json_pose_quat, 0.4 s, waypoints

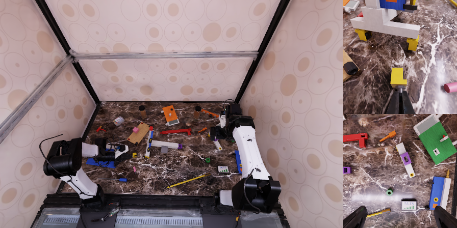R 292 -322 208, 33 0 -94, 0 -100 0, 93. L 257 207 18, 23 -83 -50, -97 -26 -1, 7. Camera -121 -72 885, 64 2 -77, 2 -100 -1
{"right": {"position": [0.292, -0.322, 0.208], "rotation": [0.000, 0.986, -0.001, 0.167], "gripper": 0.093}, "left": {"position": [0.257, 0.207, 0.018], "rotation": [0.300, 0.686, -0.530, 0.397], "gripper": 0.007}}

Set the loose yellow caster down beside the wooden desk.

{"left": {"position": [0.256, 0.207, 0.018], "rotation": [0.303, 0.688, -0.529, 0.394], "gripper": 0.000}}
